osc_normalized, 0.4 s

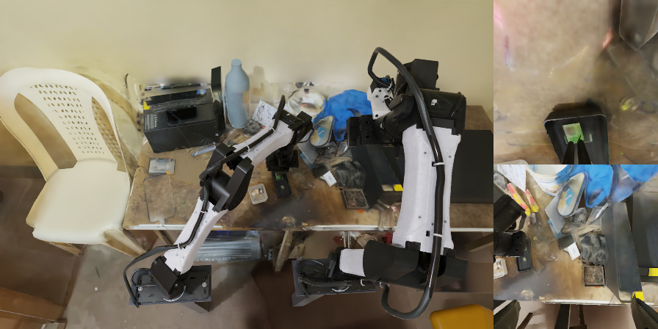R 269 -282 308, 47 -2 -88, -3 -100 1, 92. L 341 -104 28, -1 1 -100, -6 -100 -1, 1. Camera -127 27 845, 53 -2 -85, -5 -100 0

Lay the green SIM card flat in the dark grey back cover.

[0.000, 0.000, 0.000, 0.000, 0.000, 0.000, -1.00, 0.008, -0.013, 0.076, 0.000, 0.000, 0.000, 0.67]
